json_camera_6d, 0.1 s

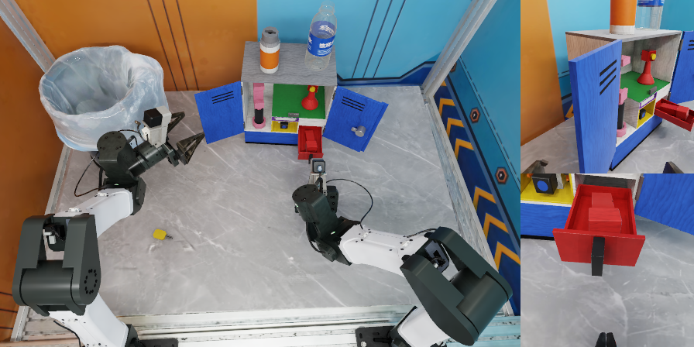R 140 23 874, 6 -56 83, 100 0 -7, 0. L -167 -113 795, 75 -59 31, 66 66 -35, 76. Camera 860, 0 -47 -88
{"right": {"position": [0.140, 0.023, 0.874], "rotation": [-0.043, -0.829, -0.557, 0.997, -0.003, -0.073], "gripper": 0.000}, "left": {"position": [-0.167, -0.113, 0.795], "rotation": [0.000, -0.469, -0.883, 0.665, 0.660, -0.350], "gripper": 0.076}}

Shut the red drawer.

{"right": {"position": [0.132, -0.002, 0.860], "rotation": [0.025, -0.710, -0.704, 0.998, 0.059, -0.024], "gripper": 0.000}, "left": {"position": [-0.167, -0.113, 0.795], "rotation": [0.001, -0.468, -0.884, 0.666, 0.659, -0.349], "gripper": 0.076}}
